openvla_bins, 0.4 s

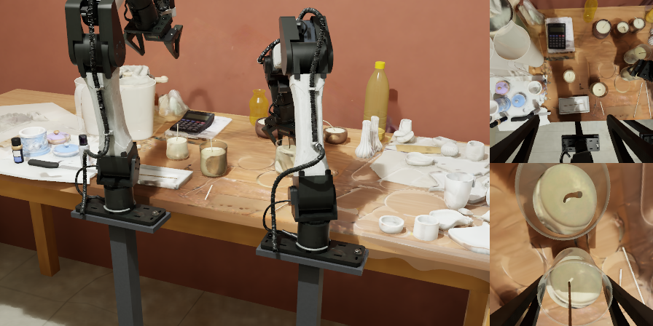R 120 -39 1483, 17 82 54, 72 26 -64, 77. L -213 -276 1406, 19 64 74, 92 15 -36, 94. Camera 602, 0 -92 -38

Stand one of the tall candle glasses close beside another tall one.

128 128 128 129 129 128 169 128 128 128 128 128 128 255
